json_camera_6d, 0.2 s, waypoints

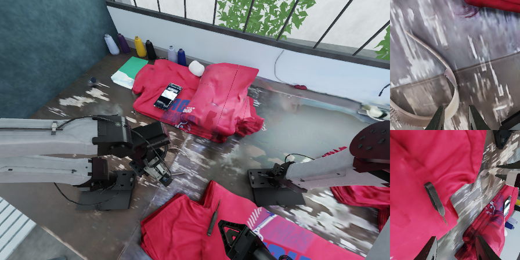R 81 254 339, -48 -6 87, -53 -77 -35, 43. L -144 140 501, 14 57 81, -67 66 -34, 28. Camera 563, 1 -49 -87
{"right": {"position": [0.081, 0.254, 0.339], "rotation": [-0.695, 0.633, -0.340, -0.533, -0.771, -0.348], "gripper": 0.043}, "left": {"position": [-0.144, 0.140, 0.501], "rotation": [0.725, 0.498, -0.475, -0.673, 0.657, -0.339], "gripper": 0.028}}

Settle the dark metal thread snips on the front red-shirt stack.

{"right": {"position": [0.081, 0.254, 0.339], "rotation": [-0.695, 0.634, -0.339, -0.533, -0.771, -0.349], "gripper": 0.044}, "left": {"position": [-0.136, 0.132, 0.492], "rotation": [0.720, 0.495, -0.486, -0.672, 0.674, -0.308], "gripper": 0.028}}
